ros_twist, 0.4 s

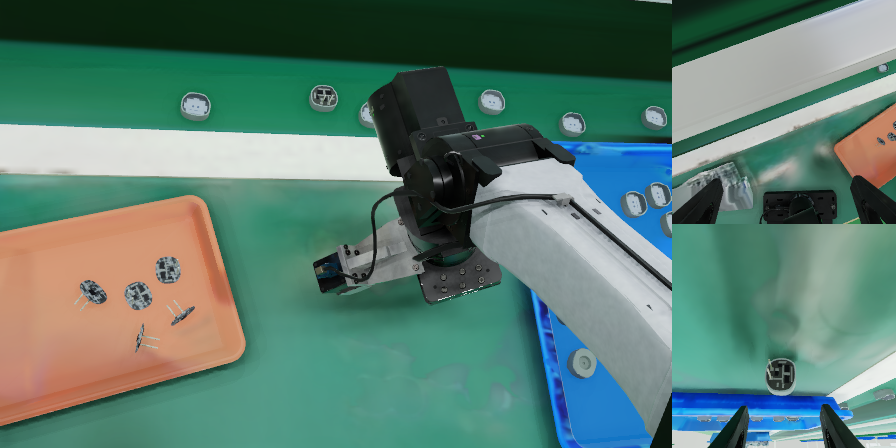R 301 -215 52, 24 -37 -90, 85 52 1, 53. L 189 353 302, 47 -1 -88, 0 -100 1, 94. Camera 0 1 705, 40 -15 -90, 25 -93 26

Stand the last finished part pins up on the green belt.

right_twist: {linear: {x: -0.001, y: -0.002, z: 0.000}, angular: {x: -0.01, y: 0.01, z: 0.00}}
right_gripper: {position: 0.054}
left_twist: {linear: {x: 0.000, y: 0.000, z: 0.000}, angular: {x: 0.00, y: 0.00, z: 0.00}}
left_gripper: {position: 0.095}
